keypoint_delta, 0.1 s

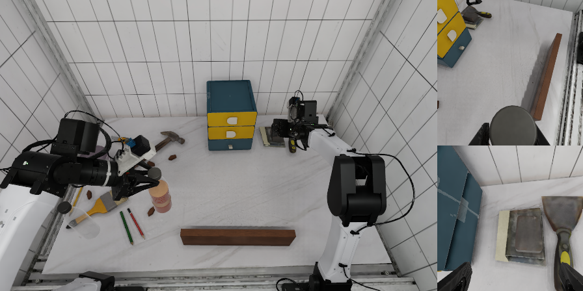R 258 669 655, -15 65 74, 99 15 6, 85. L -166 497 313, 73 62 29, 37 0 -93, 35. Camera 805, 0 77 64, 100 0 0

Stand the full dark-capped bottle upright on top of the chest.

R477474443453475479461490523 L547495574501490495535489432
